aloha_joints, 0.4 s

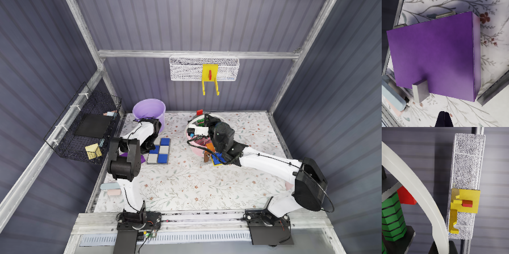R joints 49 88 62 23 33 -91, 384 -22 331, 97 24 -4, 3 4 100, 8. L joints -9 109 81 -72 -30 -40, 322 344 101, -8 52 -85, 45 -74 -50, 0. Camera -141 71 878, 64 -2 -76, -2 -100 1
[-0.156, 1.904, 1.415, -1.259, -0.525, -0.695, 0.00, 0.847, 1.528, 1.079, 0.393, 0.584, -1.584, 0.09]

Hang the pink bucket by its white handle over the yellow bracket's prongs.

[-0.156, 1.904, 1.415, -1.259, -0.525, -0.695, 0.00, 0.850, 1.494, 1.156, 0.322, 0.715, -1.581, 0.00]
